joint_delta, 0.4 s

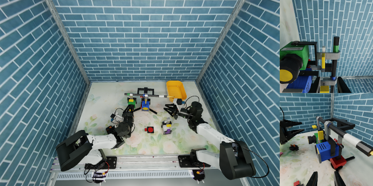R joints 7 67 27 30 -57 -9, 292 -131 210, 44 89 -11, 90 -45 0, 27. L joints -54 76 19 63 -50 -88, 292 117 214, 99 -8 6, -6 5 100, 28. Camera -127 61 877, 64 -2 -77, -2 -100 1

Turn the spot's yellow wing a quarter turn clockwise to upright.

L523522512483525496499
